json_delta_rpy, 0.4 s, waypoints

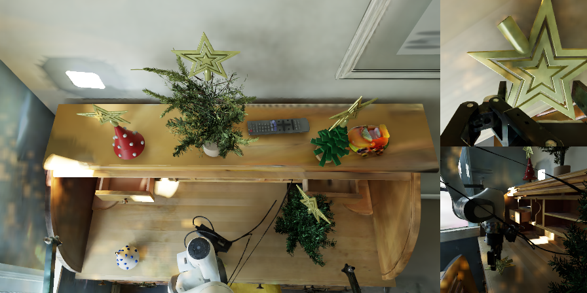R 394 193 33, -5 2 -100, -35 -94 0, 70. Camera 295 53 1413, 40 12 -91, 20 -98 -4

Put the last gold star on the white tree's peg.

{"arm": {"position": {"x": -25.6, "y": 88.4, "z": 124.0}, "rotation": {"roll": 5.8, "pitch": 23.6, "yaw": -16.5}, "grip": 0.36}}
